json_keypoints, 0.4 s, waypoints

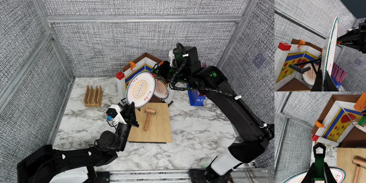R 351 -27 416, 67 55 -50, 6 -71 -71, 16. L 240 85 324, 89 -32 33, -44 -78 44, 5. Camera -151 66 873, 65 -1 -76, -2 -100 0
{"right": {"points": [270.6, -93.5, 475.7, 349.8, -14.5, 428.6, 351.8, -39.8, 403.3]}, "left": {"points": [133.1, 123.1, 284.4, 234.4, 75.1, 329.0, 245.3, 94.4, 318.3]}}

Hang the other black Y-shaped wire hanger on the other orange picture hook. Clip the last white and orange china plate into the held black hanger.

{"right": {"points": [265.9, -89.6, 465.4, 331.7, -12.9, 399.9, 332.4, -27.6, 386.4]}, "left": {"points": [132.9, 122.4, 285.7, 234.8, 76.0, 329.9, 243.8, 91.7, 321.2]}}
